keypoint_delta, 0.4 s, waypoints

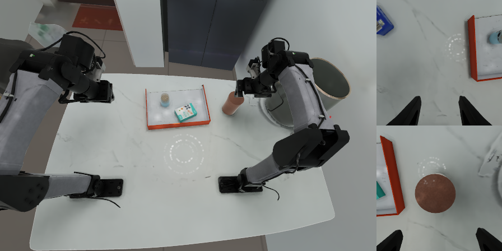R 307 539 377, -4 98 21, 100 3 5, 92. L -258 512 309, 4 95 30, 100 -4 0, 51. Camera 732, 9 92 38, 100 -10 0

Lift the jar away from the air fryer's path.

R490515531507504500507499495 L579574565497506481507509468
